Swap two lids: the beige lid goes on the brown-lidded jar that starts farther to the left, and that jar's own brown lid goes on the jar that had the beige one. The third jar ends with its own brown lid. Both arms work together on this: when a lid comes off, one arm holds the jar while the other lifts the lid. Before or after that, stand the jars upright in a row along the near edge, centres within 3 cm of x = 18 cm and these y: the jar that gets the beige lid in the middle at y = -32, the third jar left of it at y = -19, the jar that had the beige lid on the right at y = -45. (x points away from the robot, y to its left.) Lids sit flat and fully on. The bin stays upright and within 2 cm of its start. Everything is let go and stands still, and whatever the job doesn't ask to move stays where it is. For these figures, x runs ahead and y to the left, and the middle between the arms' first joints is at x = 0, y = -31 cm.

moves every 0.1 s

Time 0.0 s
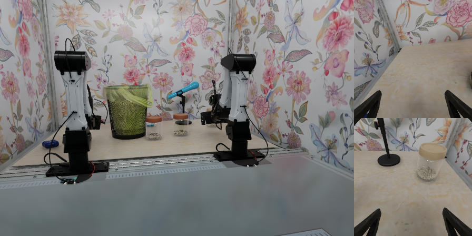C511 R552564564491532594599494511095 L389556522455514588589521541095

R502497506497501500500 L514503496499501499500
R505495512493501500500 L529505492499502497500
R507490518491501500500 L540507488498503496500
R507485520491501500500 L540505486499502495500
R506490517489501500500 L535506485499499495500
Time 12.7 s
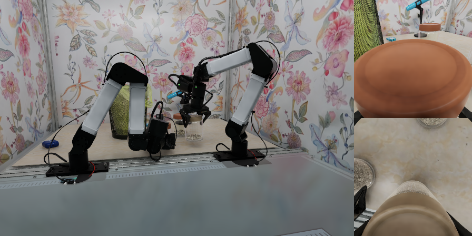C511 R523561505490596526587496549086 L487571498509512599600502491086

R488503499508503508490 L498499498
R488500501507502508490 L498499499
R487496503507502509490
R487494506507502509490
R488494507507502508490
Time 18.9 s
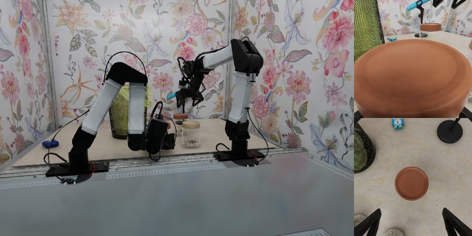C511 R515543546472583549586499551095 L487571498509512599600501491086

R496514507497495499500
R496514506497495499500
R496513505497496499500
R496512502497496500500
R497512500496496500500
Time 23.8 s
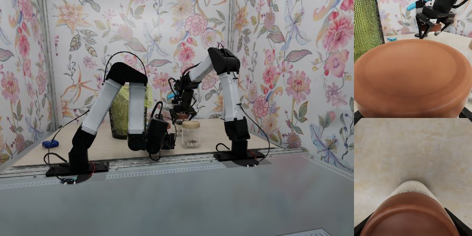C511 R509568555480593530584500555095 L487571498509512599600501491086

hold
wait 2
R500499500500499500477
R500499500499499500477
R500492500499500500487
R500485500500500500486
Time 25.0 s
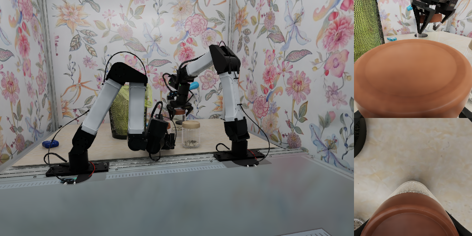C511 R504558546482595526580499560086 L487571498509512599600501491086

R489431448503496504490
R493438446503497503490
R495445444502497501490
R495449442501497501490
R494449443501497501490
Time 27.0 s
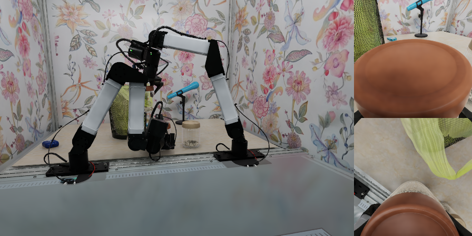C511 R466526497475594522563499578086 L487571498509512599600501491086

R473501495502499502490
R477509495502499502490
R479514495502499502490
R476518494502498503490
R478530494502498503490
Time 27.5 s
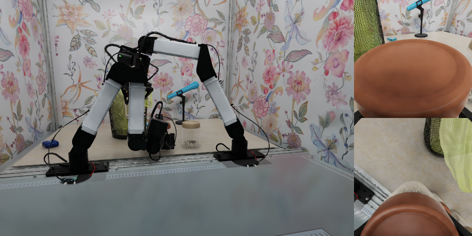C511 R457533492474594520560499580086 L487571498509512599600501491086

R483539495502499502490
R489543496502500503490
R490522500502500506490
R488516502503501508490
R488512503503501510490
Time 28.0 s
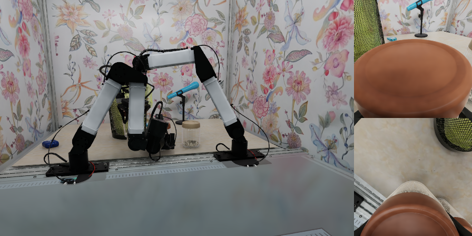C511 R455552490479596519558497581086 L487571498509512599600501491086

R490519503503501509490
R494513502503500508490
R493505503503500509490
R491500503503501510490
R492499503503501509490
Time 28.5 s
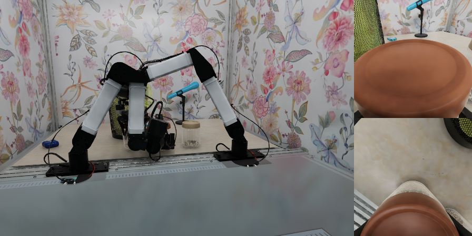C511 R454565490478596519558497581086 L487571498509512599600501491086

R494497503503501508490
R495495504503500507490
R496494504503501507490
R498495504502501506490
R500498503502500504490
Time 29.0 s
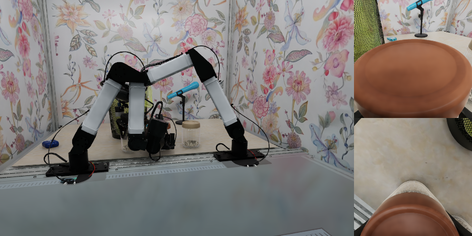C511 R452567490474594520558499581086 L487571498509512599600501491086

R502500503502500503490
R504503502
R506503502
R507502501
R507502501
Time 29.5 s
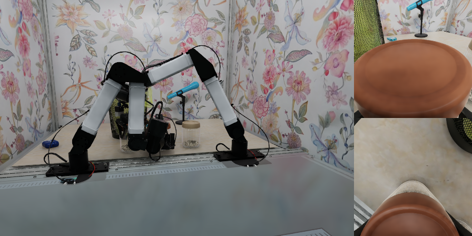C511 R451568490471593521559500581086 L487571498509512599600501491086

R507502501
R507502501
R507502501
R507503501
R506503501
R506503501
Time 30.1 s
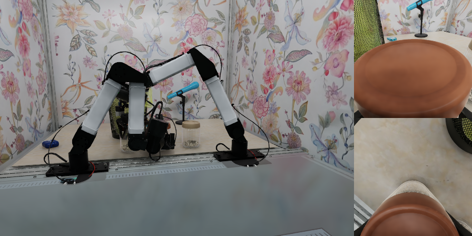C511 R451567490469593521559501581086 L487571498509512599600501491086

R506503502500501497490
R506503502500501497490
R506503501500501497490
R505503501500500497490
R505503501
R505503501
R504502501
R503502501
R503502501500500498514
R503502501500500498510
R501488501500500502508
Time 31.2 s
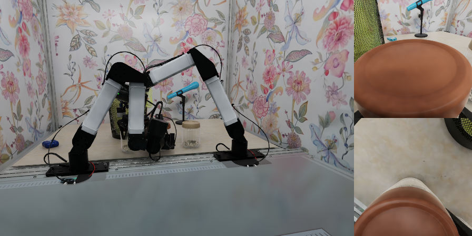C511 R454568490473594522559498581094 L487571498509512599600501491086

R494473500500500508500
R492452500501500514500
R492433500502500520500
R493424500502502522500
R496427501502504521500
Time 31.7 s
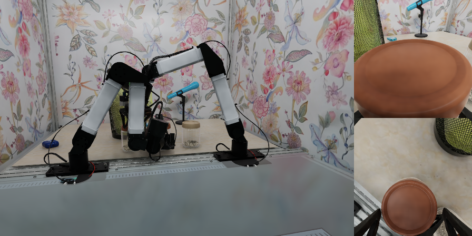C511 R456554490464590524559502580095 L487571498509512599600501491086

R503435502502511517500
R510441502502518513500
R514448502500523510500
R515451501498525509500
R517461503495526507500
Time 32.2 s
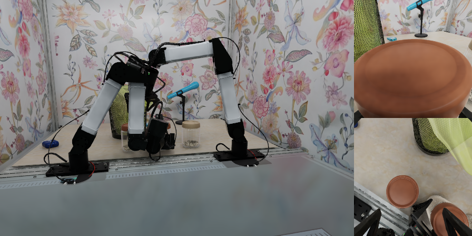C511 R463540492466588534575503566095 L487571498509512599600501491086

R520471504493526505500
R520480503491526504500
R520487503489526503500
R519492503488525503500
R518497503486525503500
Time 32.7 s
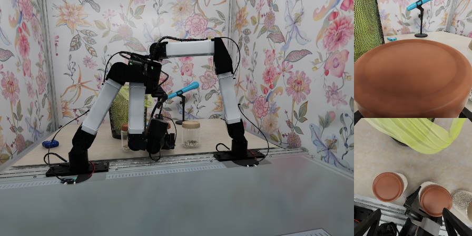C511 R473538494481592535592504540095 L487571498509512599600501491086

R517503501484524503500
R516506499482523504500
R515510498481522505500
R515512496481520505500
R508505494485515506500
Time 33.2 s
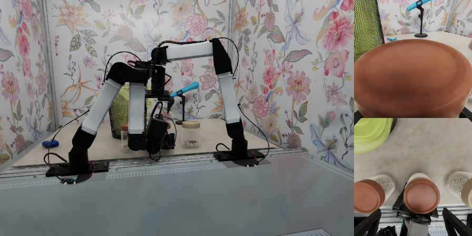C511 R482544497494597523599503512095 L487571498509512599600501491086

R504499493486513509500
R501497494488511510500
R502499494488511509500
R499498495490510509500
R495496495492507509500
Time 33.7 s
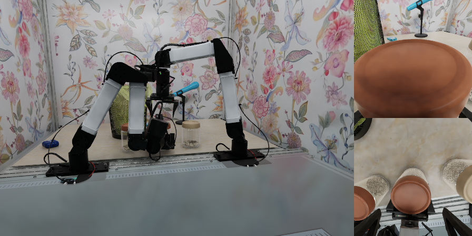C511 R488548497497599512600504497095 L487571498509512599600501491086

R494495495493506509500
R493494496494506510500
R494494497494507510500
R495495498493507510500
R492493498494506510500
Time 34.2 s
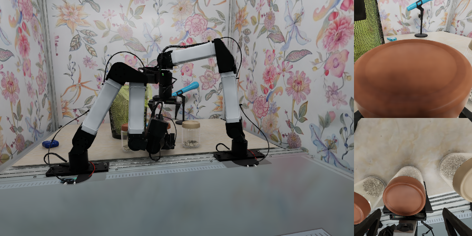C511 R491549497497600507599504491095 L487571498509512599600501491086

R490492497496504510500
R487491496498502510500
R487490497498501509500
R487490497498501509500
R487490497498501509500
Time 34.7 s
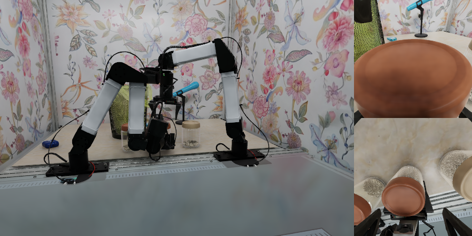C511 R491550497495600504599506487095 L487571498509512599600501491086

R488490498499500508500
R491492499500500506500
R494495500500500504500
R496497500
R498498501
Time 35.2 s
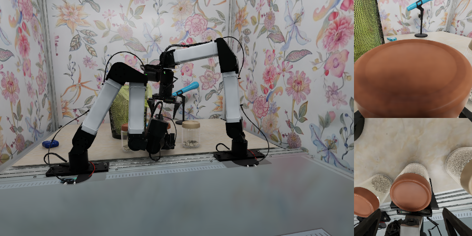C511 R488548496489599503598511486095 L487571498509512599600501491086

R499498501
R500498501
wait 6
R497508501499500497500
R494515501498500494500
R494516501498500494500
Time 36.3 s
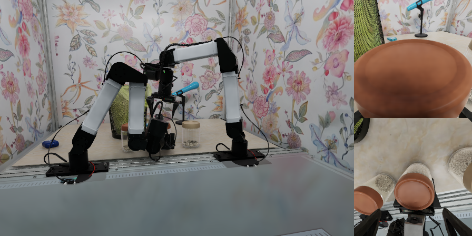C511 R487547497488599504598513486095 L487571498509512599600501491086

R497524500497500491500
R501526499497500491500
R501525499497500491500
R502523499498500492500
R502519499498500493500
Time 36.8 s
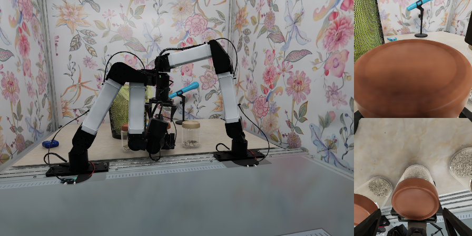C511 R486552497493600502599507486095 L487571498509512599600501491086

R502518498498500493500
R502519498498500493500
R502521499498500492500
R502522499498500492500
R502518499498500493500
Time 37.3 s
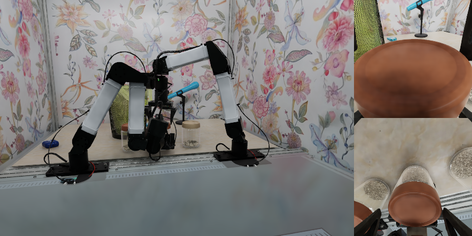C511 R486556497497600500599503486095 L487571498509512599600501491086

R501515499499500495500
R501512499499500496500
R501511499499500496500
R502511499499500496500
R502511499499500496500
R502510499499500496500
R502507499499500497500
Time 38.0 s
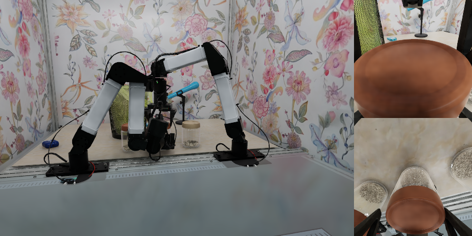C511 R485558497500600499599500486095 L487571498509512599600501491086

R502504499
R502501499
hold
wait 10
R501500499500500499474
R501500500500500500474
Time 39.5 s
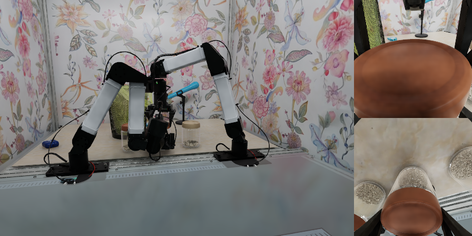C511 R486559497501600499599498486084 L487571498508512599600501492086

R499495500501500502485
R499489500502500504486
R499484500502500506486
R499479501503500508490
R498478501502500506490
R498480501502500504490
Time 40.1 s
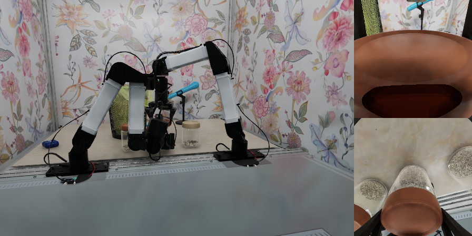C511 R486556497499600500599501486084 L487571498508512599600501492086

R503478513
R508473526
R507476524
R515477528502500502490
R520477527
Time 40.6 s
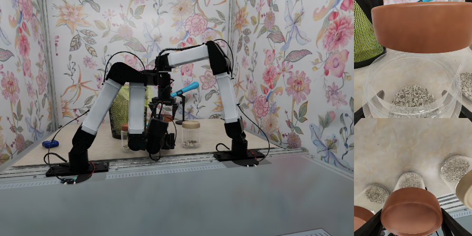C511 R490552503500600500599500483084 L487571498508512599600501492086

R525472531502498501490
R519473526503498503490
R520476527503497503490
R522481528503497503490
R525483535503497502490
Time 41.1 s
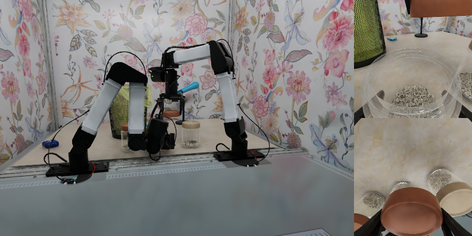C511 R499548514501600499598498482084 L487571498509512599600501491086

R518483529504498503490
R513492528504496503490
R509502529503495503490
R509510536503496503490
R506510531503497503490
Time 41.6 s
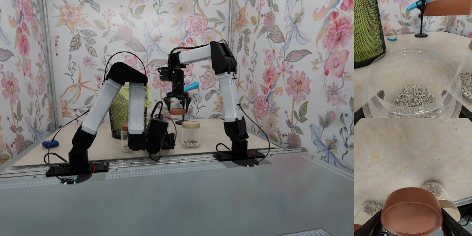C511 R506548525501600501598499482084 L487571498509512599600501491086

R503522527502496502490
R501531525501496501490
R501538527501496501490
R500529525501497502490
R499530519502497503490
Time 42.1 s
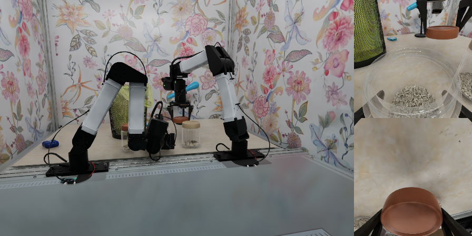C511 R509560532503600498599497483084 L487571498509512599600501491086

R498533514502497503490
R499539510501497503490
R497531511502498503490
R495527512502498504490
R494522512503498504490
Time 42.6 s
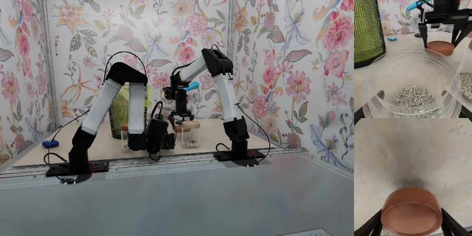C511 R511572532504600497599496486083 L487571498509512599600501491086

R495522510502499504490
R496521508502499503490
R497517508502499503490
R496513508502499504490
R496511509502499503490
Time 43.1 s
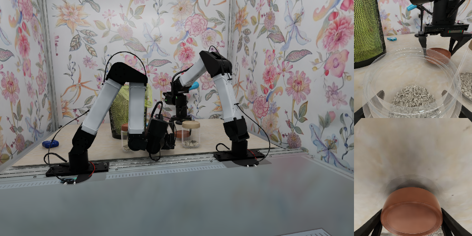C511 R511579532503600498599497486083 L487571498509512599600501491086

R496511508501499503490
R497512507
R498513506
R497510506
R497506506
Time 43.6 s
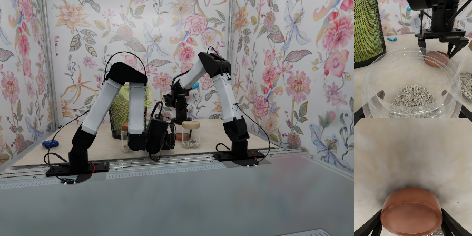C511 R511582533503600498599497486083 L487571498509512599600501491086

R497504506
R497503505
R497503505
R498503505
R498503504
R498503503
R498502502
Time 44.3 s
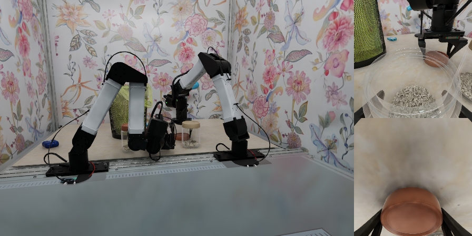C511 R511582534502600498599498487083 L487571498509512599600501491086

R498502502
R499502501500500501514 L500500500500500501514
R499502501500500500512 L500500500500500501510
R499494502502500502510 L500500493500502500508
R501484502504500503500 L499502485498503502500
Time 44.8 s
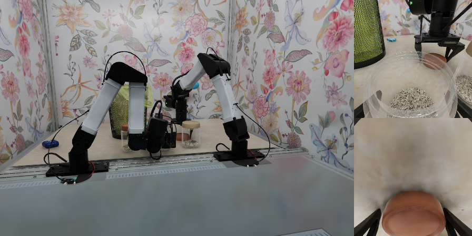C511 R510583535501600499599499487094 L488570497510511599600498491094

R499473504507500505500 L497503474497505504500
R498462505509500508500 L494504466496506505500
R496451505510500508500 L488507462495507506500
R497447502509500508500 L482511460494507508500
R500442496507500506500 L486500468496504509500
